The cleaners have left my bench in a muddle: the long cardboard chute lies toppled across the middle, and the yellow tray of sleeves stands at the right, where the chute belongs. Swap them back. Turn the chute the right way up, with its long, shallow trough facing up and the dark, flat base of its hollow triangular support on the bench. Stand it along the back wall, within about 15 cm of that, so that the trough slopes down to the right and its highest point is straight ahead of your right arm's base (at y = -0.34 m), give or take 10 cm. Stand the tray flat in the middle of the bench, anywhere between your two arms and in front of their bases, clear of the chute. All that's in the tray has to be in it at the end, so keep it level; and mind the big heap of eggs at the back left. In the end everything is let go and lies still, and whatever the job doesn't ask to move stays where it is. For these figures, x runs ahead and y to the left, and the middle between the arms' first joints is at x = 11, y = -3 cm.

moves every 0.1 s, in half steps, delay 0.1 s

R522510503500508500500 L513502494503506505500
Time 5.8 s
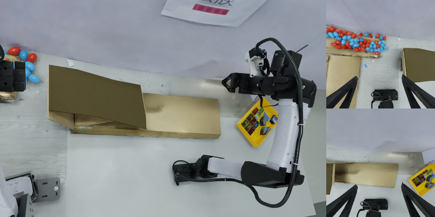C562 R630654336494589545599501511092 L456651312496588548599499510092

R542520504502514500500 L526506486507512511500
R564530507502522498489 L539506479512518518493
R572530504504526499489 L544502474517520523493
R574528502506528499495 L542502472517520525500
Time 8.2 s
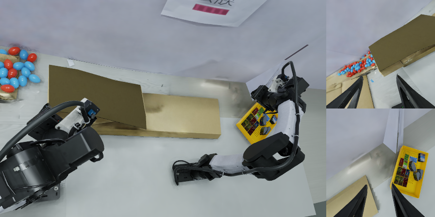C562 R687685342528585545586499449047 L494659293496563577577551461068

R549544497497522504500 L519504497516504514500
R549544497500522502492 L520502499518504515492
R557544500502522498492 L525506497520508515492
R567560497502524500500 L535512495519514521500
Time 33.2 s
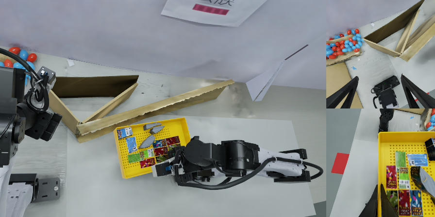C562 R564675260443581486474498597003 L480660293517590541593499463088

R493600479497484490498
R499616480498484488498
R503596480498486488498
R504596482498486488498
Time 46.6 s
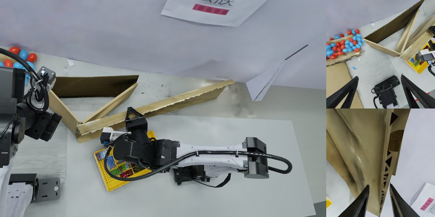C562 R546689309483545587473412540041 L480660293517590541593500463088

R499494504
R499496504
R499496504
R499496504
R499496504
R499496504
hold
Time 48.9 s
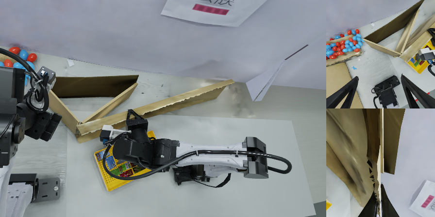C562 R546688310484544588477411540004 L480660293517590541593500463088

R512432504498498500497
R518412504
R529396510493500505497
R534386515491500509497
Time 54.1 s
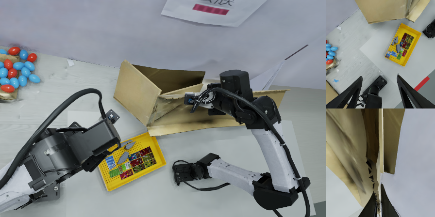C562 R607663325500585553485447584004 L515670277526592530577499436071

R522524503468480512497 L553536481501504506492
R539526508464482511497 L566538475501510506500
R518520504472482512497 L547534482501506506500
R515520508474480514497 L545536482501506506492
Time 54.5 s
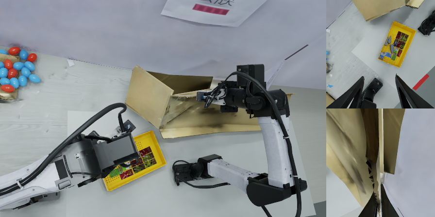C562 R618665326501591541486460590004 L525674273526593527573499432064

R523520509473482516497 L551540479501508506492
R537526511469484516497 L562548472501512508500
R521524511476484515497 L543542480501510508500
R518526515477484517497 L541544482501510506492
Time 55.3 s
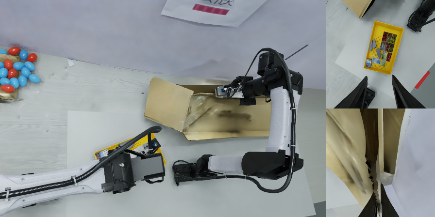C562 R638670330501599516485484598004 L544685266527594522563500422049

R516544531477490517497 L546556474499518506491
R525558536471494516497 L555568469497522508495
R513550526477496517497 L536560473499518510500
R509548523480496513497 L532560474499518510491
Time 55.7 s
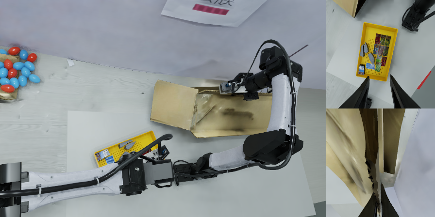C562 R645676335499600505482495598004 L553693263527594519558500418040

R505542521484498512497 L532558476499520506491
R505546523482500512497 L532562476499520508500
R503548519482500514497 L523558477499518510500
R498540514484500512497 L517548480499516508500
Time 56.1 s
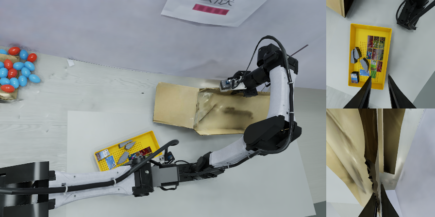C562 R649681339499600498481502598004 L560700261527595517552500415032

R495534509486500512497 L514542484499514506495
R491530507488502512497 L510536483499514504495
R491530505488502512497 L506536485499512506500
R490530503488502512497 L504534484499512506500
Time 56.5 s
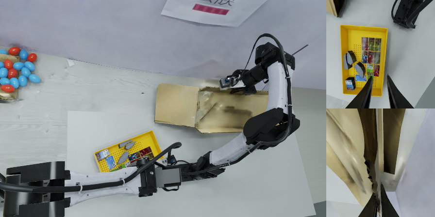C562 R651684342499600494480506598004 L563704260527595515548500412028

R490530503488502512497 L504534486499510506500
R490528503488502512497 L504532486499510506500
R490528503488504512497 L502532484499510506500
R486526498490504513497 L500528486499510506500
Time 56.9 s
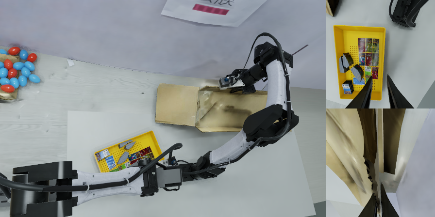C562 R652686343499600491480508598004 L565707260527595513546499411028

R484522496490504513497 L498522488501508504500
R482520496492504513497 L497518490501508504500
R482520496492502513497 L495518489501506504500
R482520496492502513497 L495518489501506504500
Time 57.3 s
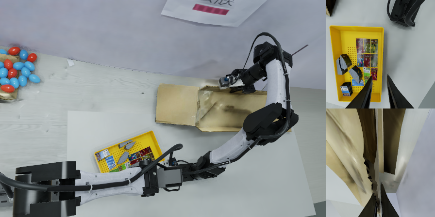C562 R653687343499600491480509598004 L566708259527595513545499411028

R482518496492504513497 L495518489501506504500
R482520496492504513497 L493518489501506504500
R480520495492504513497 L493518491501506504500
R480520495492504513497 L493518491501506504500
R480520495492504513497 L493518491501506504500
R480520495492504513497 L493516491501506504500
R480520495492504513497 L493518491501506504500
R480520495492504513497 L495514493499504504500
R482516496492504511497 L497512494
R482512496494502511497 L497512494
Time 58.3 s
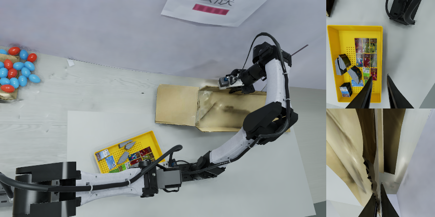C562 R653688343498599489480511597004 L565709259527595513544500410028

R486506496497502508497 L497510495
R488504496499502506497 L497510495
R490504497 L497510495
R490504497 L497510495
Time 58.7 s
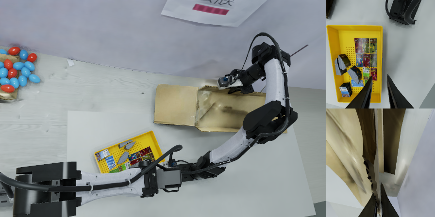C562 R652689343496599488480511597004 L565709259527596513544500410028

R490504497 L497510495
R490504497 L497510495
R490504497 L497508495
R492504497 L499504496
R492504497
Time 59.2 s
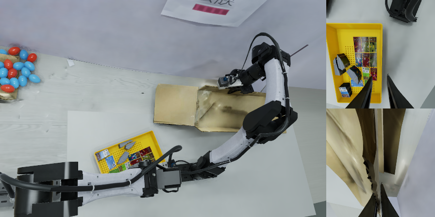C562 R652689343495599488480511597004 L565710258526596512543500410028

R495504495
R495504495
R493510507504502503514 L500516498
R491518519510502503506 L500530498
R490520525514502504507 L496546497
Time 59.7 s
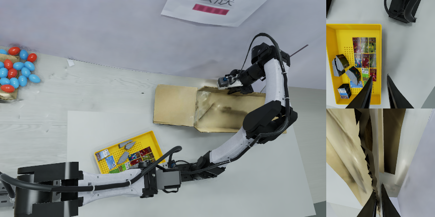C562 R652690344496599489481510598009 L565711258527596512543500410028

R489518519511502506500 L494548497
R488514514511500508500 L496544497
R486508510509500507500 L496534497
R484506510509500507507 L498526498
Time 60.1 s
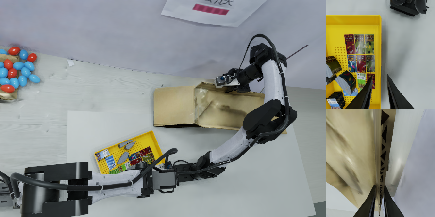C562 R652694348495600494481505598013 L565719258526596512542500409028

R486504510509498505507 L498522500
R486504510511500506500 L498520500
R486504510511500506500 L496520499
R487498508511500506500 L498514500
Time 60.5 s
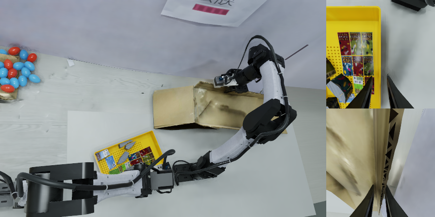C562 R652696349495600496481503598020 L565723258526596512542500409028

R486498510511500506507 L500508500
R486500514513500506507
R486498512511500508500
R485496506507500507500
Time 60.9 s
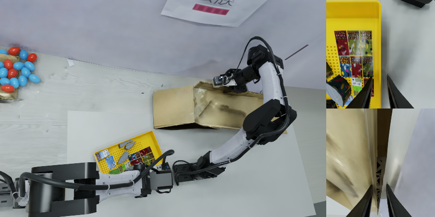C562 R652697350495600500482500598026 L565724258526596512542500409028

R485494506507498507500
R485494506507498507500
R485494506507500507500
R485494506507500507500
R485494506507500507500
R485494506507500507500
R485494506507500507500
R487494506507500507500
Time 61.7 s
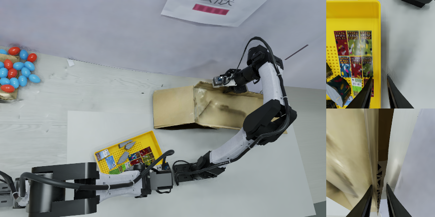C562 R652697350495600500482499598026 L565724257526596512542500409028

R489494505505500505500
R494496503
R495498503
R495498503
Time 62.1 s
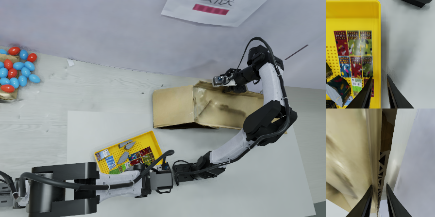C562 R651697350493600502482497598026 L565724257526596512542500409028

R496498501
R496498501
R496498501
R495498503
R497498504
R498498502
R498498502
R498498502
R498498502
R498498502
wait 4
R500500502500498500512 L500498500500500500478
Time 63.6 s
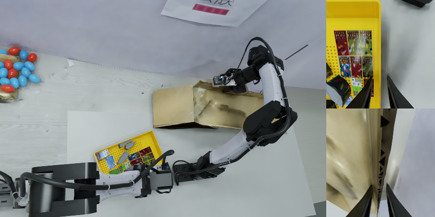C562 R650697351492600503482496598026 L565724257526596512542500409028

R500500502500498500512 L500500500500500500478
R500500498500498500506 L500500500500500500491
hold
R505500497
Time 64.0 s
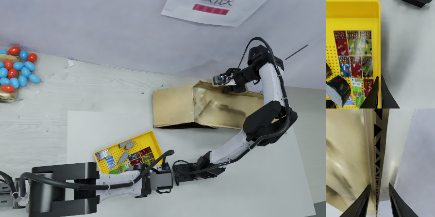C562 R650697351491599504482494598038 L565724257526596512542500409003

R505502495
R507480495501500496500 L500500500500500500496
R507458495503500496500 L498500500
R504418488512506500509 L498474500
R501384482522510501509 L498450500
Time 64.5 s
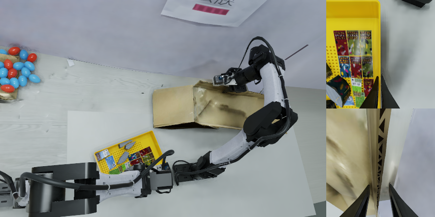C562 R649694351490599505482494598040 L565724257526596512542500409003

R493378463530520504523 L475426519500508498498
R491388446531530506519 L456408540501516494498
R490416442525532510526 L448420555502522488498
R490446444514530512518 L440446564506526489498
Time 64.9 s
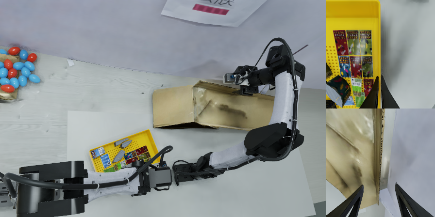C562 R647673345489596524491475596069 L559717259523597509540499408003

R491462450508528513509 L429476557505530495498
R495480465503520510500 L450484539505526497498
R496486471501518508510 L454480540505526495498
R498490473501516506509 L451478546505528493498
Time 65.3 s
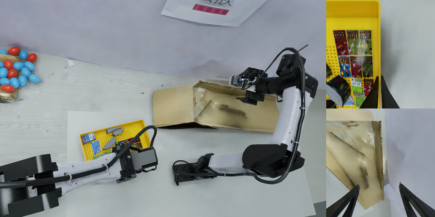C562 R645665338488593535504465594085 L548716267524597506532498405003

R500488472501516506505 L438480554505530493498
R501490478499512504500 L454480542505526493498
R504498484495508503500 L463494531505526493498
R505508491494506503500 L468506526505524493498
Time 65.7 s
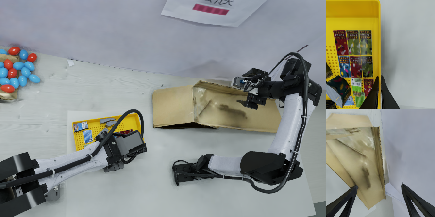C562 R644661335487591540509461592091 L539716274525597504524498403003

R509510495492506501500 L468512528505522493498
R507510495492504501500 L478506527505520493498
R509510495492504499500 L491494521507516491498
R509510495492504499500 L500496516507512491498
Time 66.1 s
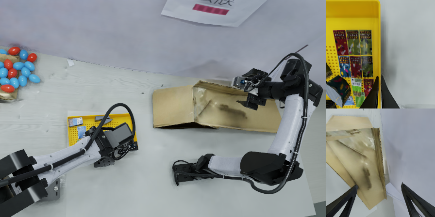C562 R644661335487591539510462592091 L533721277524597501517497402003

R508510497494504499500 L505500511505508491498
R508510497494504499500 L505502511505506493498
R509510495492504499500 L503502510505504495498
R509510495492504499500 L503504510505504497498
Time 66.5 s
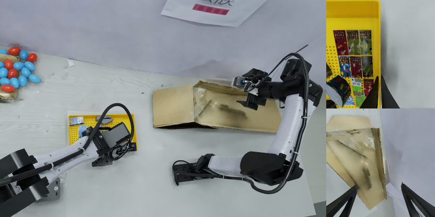C562 R644661335487591539511462592091 L533723278527596502514498401003

R508510497494504499500 L501508510
R508510497494504499500 L499510510
R509510495494504499500 L497508508
R509510495492504499500 L497504506
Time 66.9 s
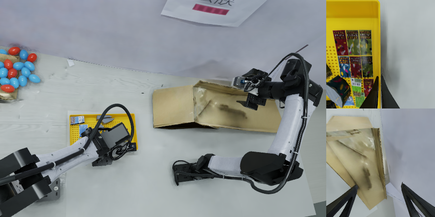C562 R644661335487591539511462592091 L533724279528596503513500401003

R509510495492504499500 L495504503
R508510497494504499500 L495504503
R508510497494504499500 L495504503
R509510495494502499500 L495504503
R509510495494502499500 L495504503
R508510497494502499500 L496504501
R508510497494502499500 L496504501
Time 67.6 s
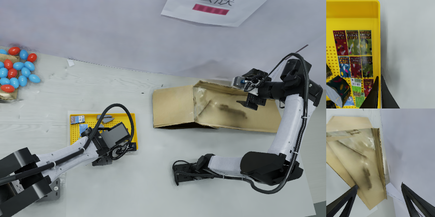C562 R644661335487591539511462592091 L533724279528596504513500401003

R509510495492502499500 L496504501
R509510495492502499500 L496504501
R508510497494502499500 L496504501
R508510497494502499500 L496504501
R508510497494502499500 L496504501
R508510497494502499500 L496504501
R508510497492502499500 L496504499
R508510497494502499500 L496504499
R508510497494502497500 L496504499
R508510499494502497500 L496504499
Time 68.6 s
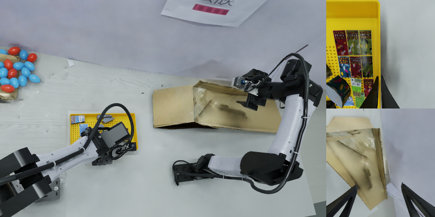C562 R644661334486591539512462592091 L533724279528596504513500401003

R508510499494502497500 L496504499
R508510499494502497500 L496504499
R508510499494502497500 L496504499
R508510499494502497500 L496504499
R506508499 L496504499
R506508499 L496504499
R504506501 L496504499
R502504500 L496504499
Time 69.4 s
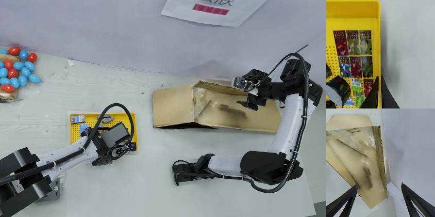C562 R644662334488592538512463592091 L533724279528596504513500401003

R502504500 L496504499
L496504499
L496504499
L496504499498500500534
L496504499498500500534
L498500500498500500522
L504494503
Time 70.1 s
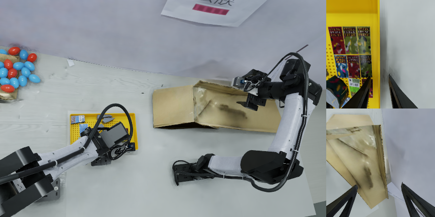C562 R645662334488592537512464593091 L532725279527596503513499401035

L504494503
L503494505
L503468505
L503442506
L503392510503500494509
L510350518508500489509
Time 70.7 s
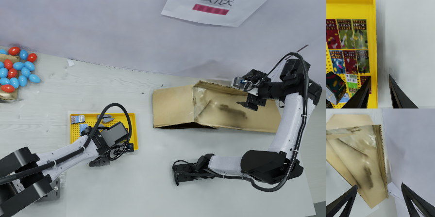C562 R645663334488592537512465593091 L529723277522597499513496401038

L499334508510502483535
L477342493510502483531
L466372485510502485532
L473392488510502485518
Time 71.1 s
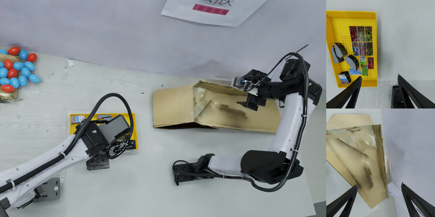C562 R645663334488592537512465593091 L525702275523597500513496401079

L488428496508502489509
L500454502505500491500
L506470503505500493500
L504472503505500493500
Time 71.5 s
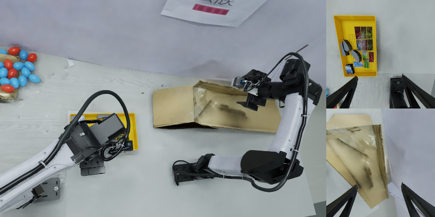C562 R645663334488592537512465593091 L522694274525597501512498401091

L504472503505500493500
L504472503505500493500
L504472503505500493500
L504472503505500493500
L504476503503500494500
L504484503
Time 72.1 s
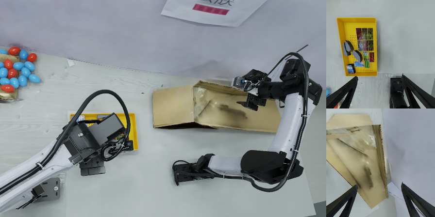C562 R645662334488592537512465593091 L522692274527596502512499401091

L502494500
hold
hold
hold
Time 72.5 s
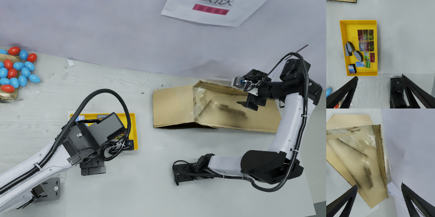C562 R645662334488592537512465593091 L522691274528596503512499401091

hold
hold
hold
hold
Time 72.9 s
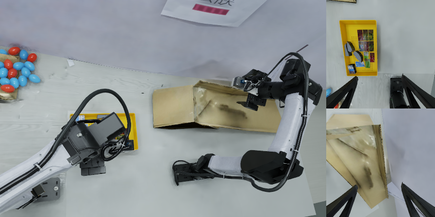C562 R645662334488592537512465593091 L522691274528596503512499401091

hold
hold
hold
hold
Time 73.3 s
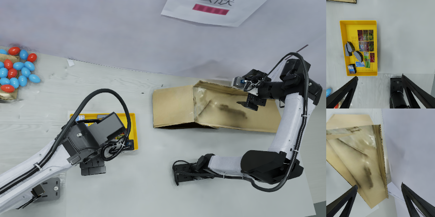C562 R645662334488592537512465593091 L522691274528596503512499401091

hold
hold
hold
hold
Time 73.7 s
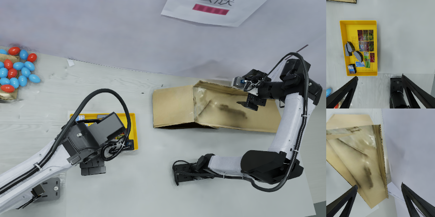C562 R645662334488592537512465593091 L522691274528596503512499401091

done
